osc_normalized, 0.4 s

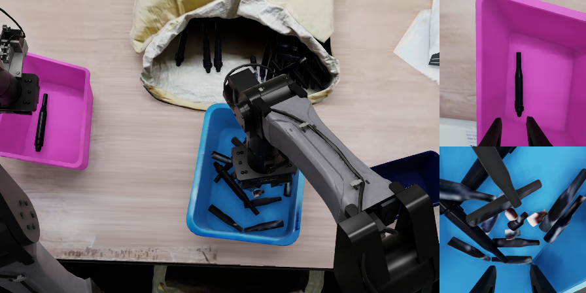R 287 -12 75, -16 -6 -98, 32 -95 1, 38. L 355 462 114, 21 18 -96, 19 -97 -14, 29. Camera 54 29 812, 37 6 -93, 16 -99 0

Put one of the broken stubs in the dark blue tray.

[-0.001, -0.003, -0.068, 0.000, 0.000, 0.000, 0.19, 0.000, 0.000, 0.000, 0.000, 0.000, 0.000, 0.36]
